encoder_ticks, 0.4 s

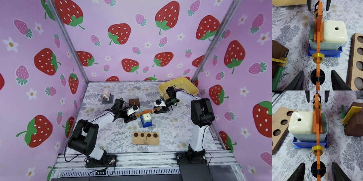R joints 11 116 83 -59 -50 -93, 336 -106 99, -17 75 -64, 97 23 1, 47. L joints -23 88 46 -12 36 41, 288 78 98, 20 -73 -65, -97 -26 -1, 47. Camera -128 76 911, 64 -2 -77, -3 -100 0
2178,3366,2988,1381,1479,991,47,1788,3052,2568,1908,2459,2518,47

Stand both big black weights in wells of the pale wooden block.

2178,3365,2988,1381,1479,991,39,1788,3052,2568,1909,2459,2517,38
